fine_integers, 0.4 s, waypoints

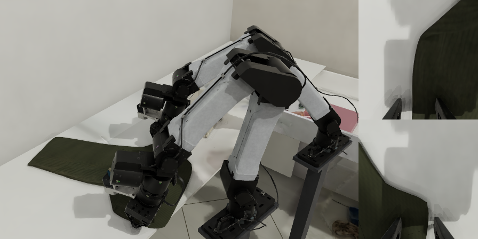R 357 163 22, 33 7 -94, 22 -98 0, 40. L 160 391 17, 31 14 -94, 44 -90 1, 41. Camera -328 689 687, 62 -55 -56, -66 -75 0
35733,16256,2154,-30426,-3417,-5333,3989,16019,39142,1732,-29485,-6828,-5166,4124

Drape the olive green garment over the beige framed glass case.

35894,16072,1639,-30436,-3546,-5187,3976,15972,39052,1325,-29478,-6850,-4961,4017
